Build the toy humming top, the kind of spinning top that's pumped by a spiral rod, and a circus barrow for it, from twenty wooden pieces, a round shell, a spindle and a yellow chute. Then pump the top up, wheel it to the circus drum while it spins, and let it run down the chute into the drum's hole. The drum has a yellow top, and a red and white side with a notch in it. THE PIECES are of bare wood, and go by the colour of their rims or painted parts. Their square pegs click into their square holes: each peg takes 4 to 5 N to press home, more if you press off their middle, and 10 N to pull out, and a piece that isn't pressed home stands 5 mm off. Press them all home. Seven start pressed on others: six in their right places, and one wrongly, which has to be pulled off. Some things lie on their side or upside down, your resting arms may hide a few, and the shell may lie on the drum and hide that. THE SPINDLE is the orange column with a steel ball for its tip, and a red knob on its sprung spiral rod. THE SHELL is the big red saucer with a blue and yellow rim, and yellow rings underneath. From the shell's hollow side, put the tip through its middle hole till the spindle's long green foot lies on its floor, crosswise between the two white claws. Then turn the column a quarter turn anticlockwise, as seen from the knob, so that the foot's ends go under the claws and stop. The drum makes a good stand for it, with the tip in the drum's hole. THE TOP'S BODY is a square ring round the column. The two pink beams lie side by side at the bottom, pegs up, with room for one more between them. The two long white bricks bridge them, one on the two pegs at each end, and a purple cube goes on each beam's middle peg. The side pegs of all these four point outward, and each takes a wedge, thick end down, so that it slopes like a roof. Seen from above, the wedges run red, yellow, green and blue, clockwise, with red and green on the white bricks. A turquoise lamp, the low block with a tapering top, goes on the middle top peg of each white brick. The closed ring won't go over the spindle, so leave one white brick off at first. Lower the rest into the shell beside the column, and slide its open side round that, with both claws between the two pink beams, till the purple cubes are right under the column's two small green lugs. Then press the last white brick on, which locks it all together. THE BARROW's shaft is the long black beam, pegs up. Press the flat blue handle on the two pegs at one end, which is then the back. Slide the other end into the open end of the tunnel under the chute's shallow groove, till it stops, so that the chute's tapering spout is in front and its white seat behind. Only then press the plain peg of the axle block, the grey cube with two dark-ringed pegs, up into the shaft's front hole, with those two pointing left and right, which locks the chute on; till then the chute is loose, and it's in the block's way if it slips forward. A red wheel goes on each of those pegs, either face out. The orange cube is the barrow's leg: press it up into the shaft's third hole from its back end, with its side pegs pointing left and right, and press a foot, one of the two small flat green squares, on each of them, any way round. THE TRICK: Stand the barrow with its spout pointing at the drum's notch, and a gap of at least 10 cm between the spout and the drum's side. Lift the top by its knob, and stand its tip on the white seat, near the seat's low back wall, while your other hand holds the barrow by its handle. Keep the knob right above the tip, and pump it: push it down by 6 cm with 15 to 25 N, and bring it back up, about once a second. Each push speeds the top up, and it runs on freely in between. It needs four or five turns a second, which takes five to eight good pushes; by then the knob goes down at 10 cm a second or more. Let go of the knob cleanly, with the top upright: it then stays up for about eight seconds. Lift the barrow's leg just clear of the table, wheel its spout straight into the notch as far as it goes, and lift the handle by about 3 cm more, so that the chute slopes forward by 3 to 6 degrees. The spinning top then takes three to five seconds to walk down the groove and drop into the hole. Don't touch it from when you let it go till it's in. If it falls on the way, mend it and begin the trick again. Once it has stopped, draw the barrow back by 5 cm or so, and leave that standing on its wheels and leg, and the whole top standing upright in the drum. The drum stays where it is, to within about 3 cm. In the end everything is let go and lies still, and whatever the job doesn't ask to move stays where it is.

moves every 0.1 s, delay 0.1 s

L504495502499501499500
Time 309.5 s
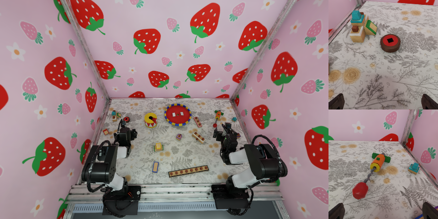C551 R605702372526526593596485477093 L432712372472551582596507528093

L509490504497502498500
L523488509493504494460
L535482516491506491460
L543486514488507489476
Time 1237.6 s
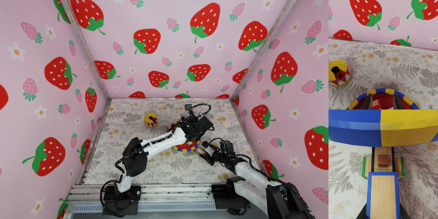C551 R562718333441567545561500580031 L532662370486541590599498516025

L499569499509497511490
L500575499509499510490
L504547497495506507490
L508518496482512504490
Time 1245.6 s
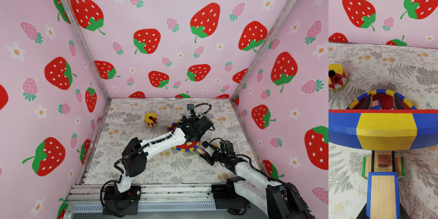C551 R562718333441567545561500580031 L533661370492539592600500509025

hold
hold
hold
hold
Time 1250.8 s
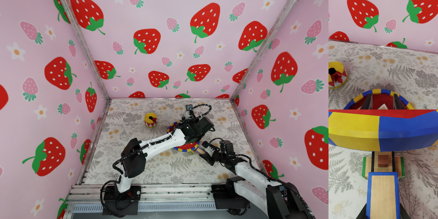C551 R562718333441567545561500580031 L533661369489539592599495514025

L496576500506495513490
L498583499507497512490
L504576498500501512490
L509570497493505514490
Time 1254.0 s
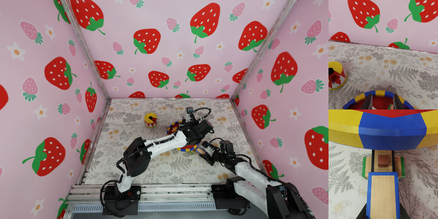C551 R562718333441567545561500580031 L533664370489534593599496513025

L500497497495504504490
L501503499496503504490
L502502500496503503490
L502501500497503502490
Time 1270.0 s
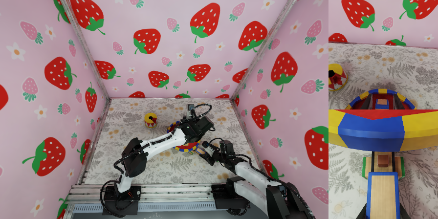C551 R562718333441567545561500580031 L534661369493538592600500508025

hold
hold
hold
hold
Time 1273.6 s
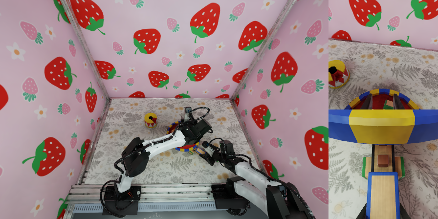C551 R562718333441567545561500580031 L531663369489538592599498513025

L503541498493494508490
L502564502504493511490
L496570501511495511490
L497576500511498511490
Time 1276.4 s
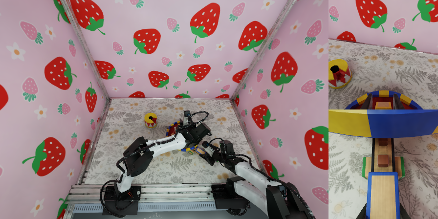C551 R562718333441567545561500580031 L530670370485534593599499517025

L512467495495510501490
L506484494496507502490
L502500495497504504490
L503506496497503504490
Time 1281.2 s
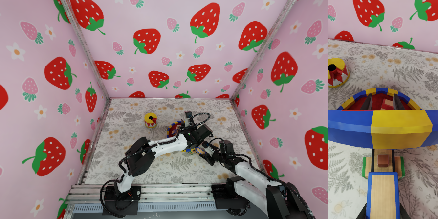C551 R562718333441567545561500580031 L532673369484532593599499517025

L497473491489504501490
L493499493484496503490
L492526500494493505490
L492552503504492509490
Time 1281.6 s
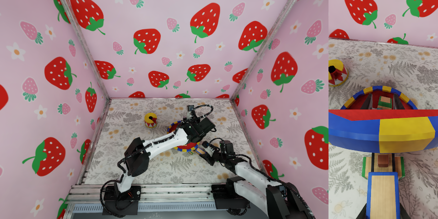C551 R562718333441567545561500580031 L535664369489542590599498513025

L487565502510494510490
L487571502510496510490
L491541500496503507490
L494512498483509505490
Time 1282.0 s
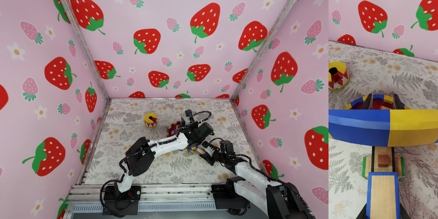C551 R562718333441567545561500580031 L531670370479524595597494523025

L499485493482513505490
L501455489490512501490
L497473491489504500490
L493500493485496502490
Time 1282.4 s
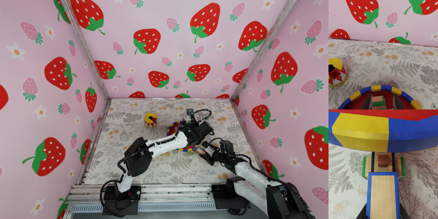C551 R562718333441567545561500580031 L533666369489538592599500511025

L492527500494493505490
L492552503504492509490
L487564503510494511490
L488569502510497510490
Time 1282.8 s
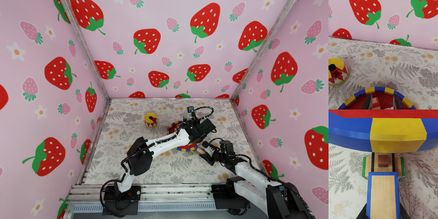C551 R562718333441567545561500580031 L532667370482531593598496520025

L491540500496503507490
L494510499483508504490
L499483494482512504490
L501454490490512500490
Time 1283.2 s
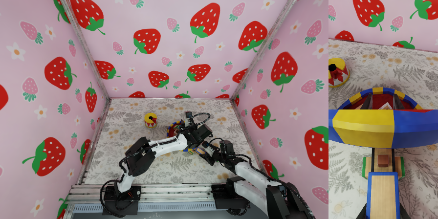C551 R562718333441567545561500580031 L532673370484532593599499517025

L496476491489504501490
L493502493485497503490
L493525500495493505490
L493550503504492508490
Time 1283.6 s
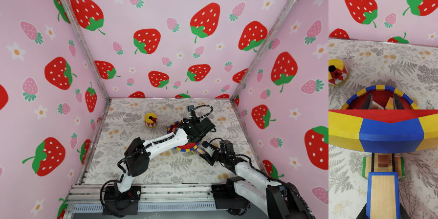C551 R562718333441567545561500580031 L534664369489542590599499513025

L488562503510494510490
L488567503511496509490
L490538500498502506490
L493509498484508503490
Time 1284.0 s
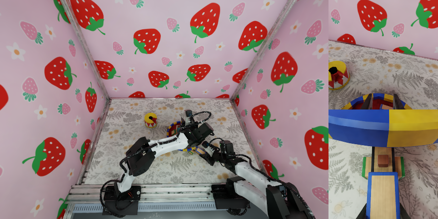C551 R562718333441567545561500580031 L531671370480526594597495522025

L499479500483512504508
L501448503491512501500
L497452504497508500500
L493467501498505501500
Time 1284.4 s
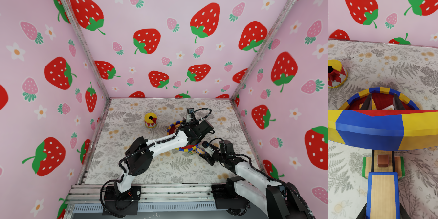C551 R562718333441567545561500580031 L534665371490537592599500511025

L491483500
L491491501
L491491501
L491489502
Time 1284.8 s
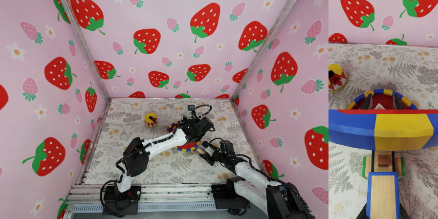C551 R562718333441567545561500580031 L534664370492538592600503508025

L492489502
L494489501
L497492500
L500497500
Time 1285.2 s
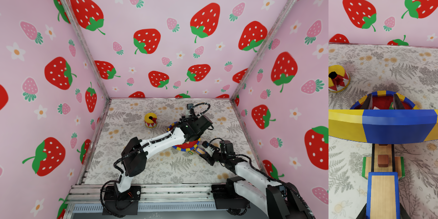C551 R562718333441567545561500580031 L532661371492538592600502508025

hold
hold
hold
L501494500501500499540
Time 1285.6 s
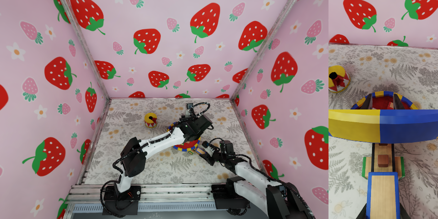C551 R562718333441567545561500580031 L532661371492538592600502508025

L501488500501500499540
L501475499501500499533
L501466497500500500512
R497489505502500500490 L500462493500500501506
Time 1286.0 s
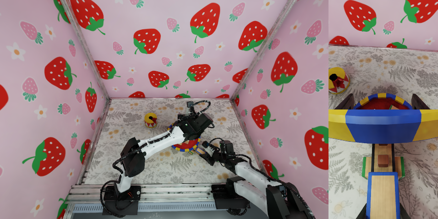C551 R562718333441567545561500580031 L532653371493537593600498508075

R494478510505499500490 L498466490498500503500
R491475514504499499490 L495476488497500505500
R487474517504499499490 L494482487496499507500
R482476520505500500490 L494489485496499507500
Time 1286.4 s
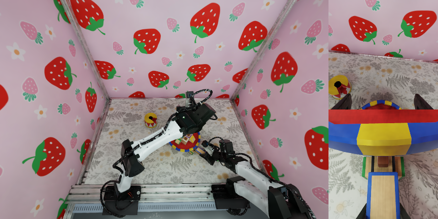C551 R561716334443569544561500580031 L529635369494536593600495508075

R479478523506500502490 L494492485496499507500
R472479527506500503490 L491497485497499507500
R467479532507500504490 L489498487498499507500
R463479535507501504490 L487501488498498506500
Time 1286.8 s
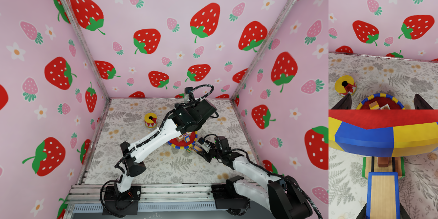C551 R555714338444571542561500580031 L526629365494538592600498507075

R462480536508501505490 L483496488499498504500
R462480536508501505490 L481493488
R462479536508501505490 L481492488
R463477536508501504490 L483496489
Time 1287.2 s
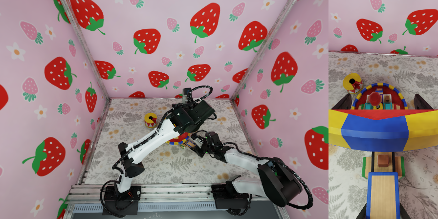C551 R546714344444571542560500580031 L522628362493539592600501507075

R464476535508501504490 L487502491
R467473534507502503490 L489505493
R469471532505502502490 L490505493
R473469529505502501490 L490502493
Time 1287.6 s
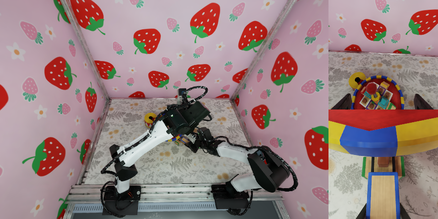C551 R537713350445573541560500580031 L517627360492540591600502507075

R476469527504502501490 L489499493502498499500
R481471523506501501490 L489499493503498499500
R484474521507501502490 L490500494503498499500
R487476518508500502490 L490501494502498499500
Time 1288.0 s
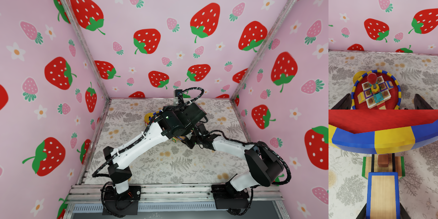C551 R533710354448576539561502579031 L512627357492540591600502507075

R489477517508500503490 L491500495502498499500
R489478517509500503490 L491501495502498499500
R490480516509500503490 L489502494
R490480515509500503490 L490503494
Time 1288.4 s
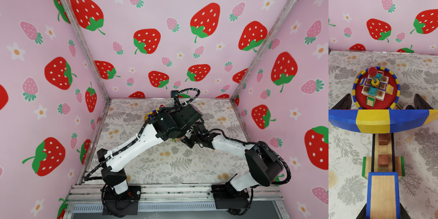C551 R533709354449577538561502579031 L508626355492540591600502507075

R491481515509500503490 L490502495
R491481515509500503490 L491502496
R491482515509500503490 L492503496
R491482514509500503490 L494503497
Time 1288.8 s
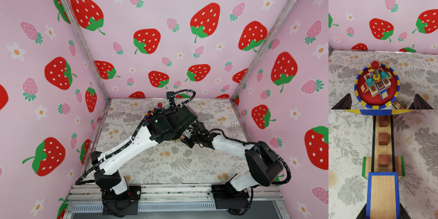C551 R533709354449577538561502579031 L504625353492540591600502507075

R491482514508500503490 L495503497
R491483514508500503490 L496503498
R492483514508500503490 L497504499
R492484513508500503490 L498504499
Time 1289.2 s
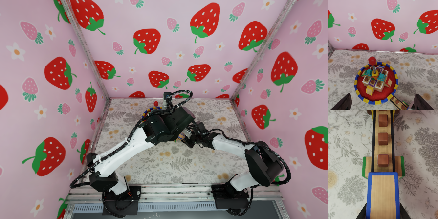C551 R533709354449578538561502579031 L501625351493539592600501507075

R492485513508500503490 L500505500
R493486512507500503490 L502505500
R493486512507500503490 L502505501
R493487512507500503490 L502505501
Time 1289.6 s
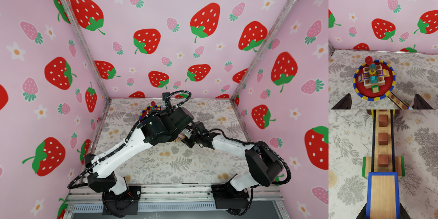C551 R533709354450578538561501579031 L501625351493539592600501507075

R494487512506500503490 L502505502
R494488511506500503490 L502505501
R494488511506500503490 L502503501
R494489511506500503490
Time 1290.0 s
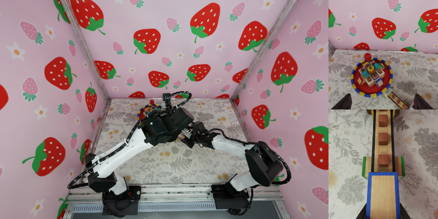C551 R533709354450578538561501579031 L501626351492539592600502508075

R495490511506500502490
R495490510506500502490
R495491510505500502490 L502501500
R495492509505500502490 L502502500
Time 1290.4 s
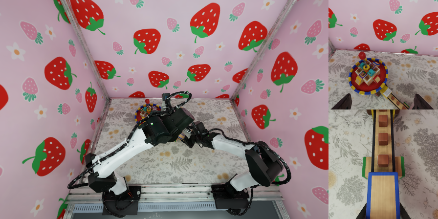C551 R533709355451578539562500579031 L501625351491538592600500510075

R495492507504500503490 L501502501
R495493507504500503490 L501502501
R495493507503500503490 L501502501
R496494506503500503490
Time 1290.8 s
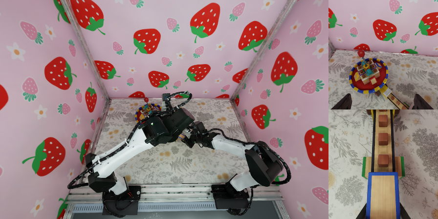C551 R533709355451578539562499579031 L501625351491538592600500510075

R496494506503500503490
R496494506503500502490
R497495505503500502490
R497495505503500502490
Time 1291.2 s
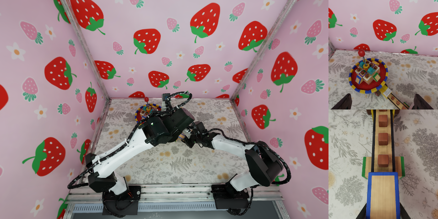C551 R533709355451578539562499579031 L501625351491538592600500510075

R498496504
R498497504502500502490
R499498503
R499498503
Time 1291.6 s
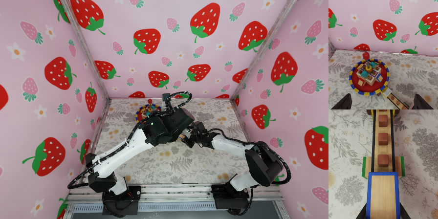C551 R533709355451578539562499579031 L501625351491538592600500510075

R498498503
R498498503
R499498503
R499498503
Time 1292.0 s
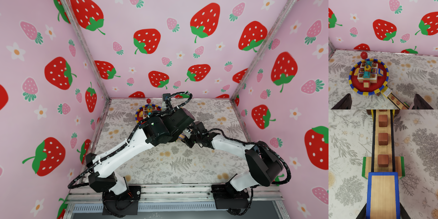C551 R533709355451578539562499579031 L501626351491538592600501510075

R498498503
R498498502
R497498502
R498498502
R498497502
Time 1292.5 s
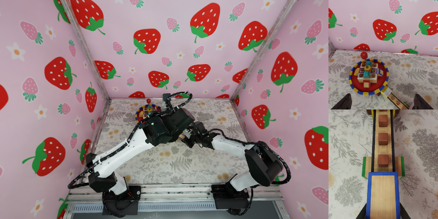C551 R533709355451578540562499579031 L501626351491538592600501509075

R498497502
R498497501
R498497502
R500498500
R501499499
R504499497
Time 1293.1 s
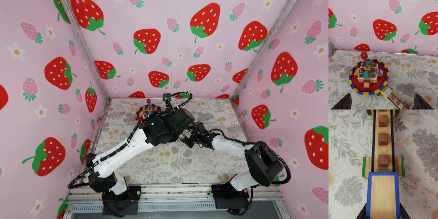C551 R533709355451577540562499579031 L501626351491538592600501509075

R508499494
R512500491
R516501487501499501490
R519502484501499502490
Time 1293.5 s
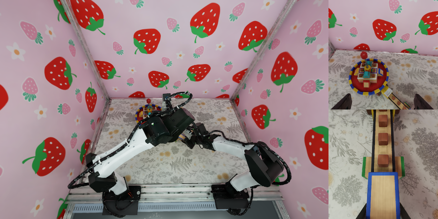C551 R535711354450576541563499578031 L501626351491538592600501509075

R519504482502498503490
R518505482502498503490
R516505482502497503490
R510502487502497502490
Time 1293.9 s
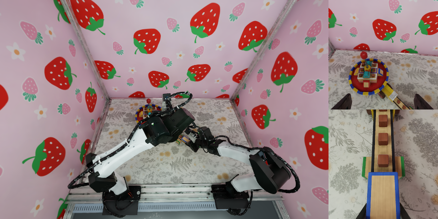C551 R541713350447573544563499577031 L501626351491538592600501509075

R508503488502497503490
R507504489502497503490
R507505489501497503490
R506504490502498503490
